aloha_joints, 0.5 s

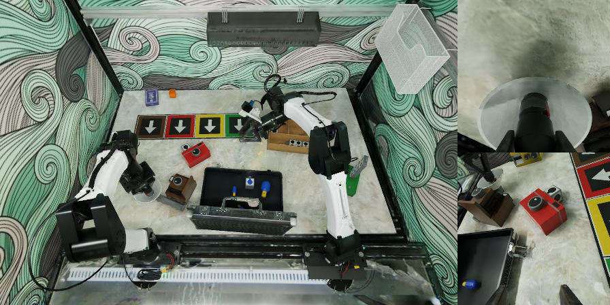R joints 19 137 117 -64 -63 -60, 408 -6 116, -24 85 -46, 93 7 -37, 42. L joints 10 77 53 -65 0 -31, 208 340 85, 0 0 -100, 65 -76 0, 32. Camera -136 26 888, 52 2 -85, 1 -100 -2
[0.177, 1.343, 0.923, -1.143, -0.001, -0.544, 0.35, 0.325, 2.394, 2.037, -1.117, -1.094, -1.046, 0.46]

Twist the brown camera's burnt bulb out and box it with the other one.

[0.175, 1.343, 0.895, -1.116, 0.000, -0.983, 0.17, 0.325, 2.394, 2.037, -1.117, -1.094, -1.046, 0.46]
